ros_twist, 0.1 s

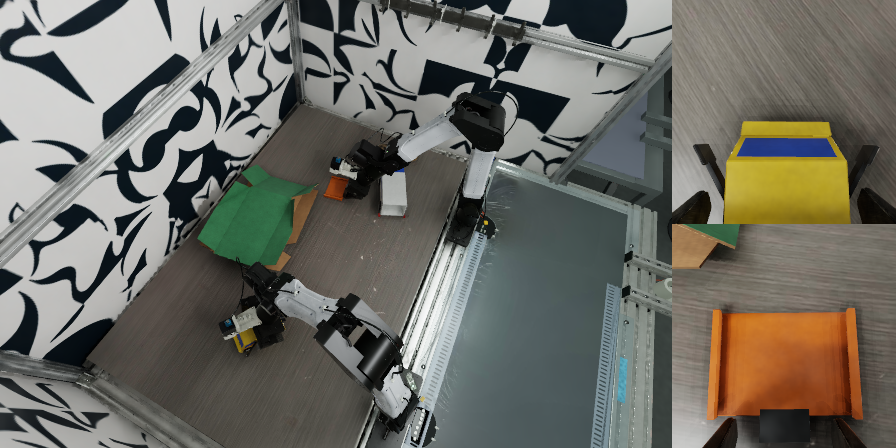R 384 -238 19, 51 8 -86, 15 -99 0, 56. L 406 301 42, 34 48 -81, 82 -57 1, 92. Camera 127 384 944, 22 -45 -87, -90 -44 0

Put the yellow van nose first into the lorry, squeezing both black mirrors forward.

right_twist: {linear: {x: 0.000, y: 0.000, z: 0.000}, angular: {x: 0.00, y: 0.00, z: 0.00}}
right_gripper: {position: 0.056}
left_twist: {linear: {x: 0.002, y: -0.003, z: 0.003}, angular: {x: 0.00, y: 0.00, z: 0.00}}
left_gripper: {position: 0.092}
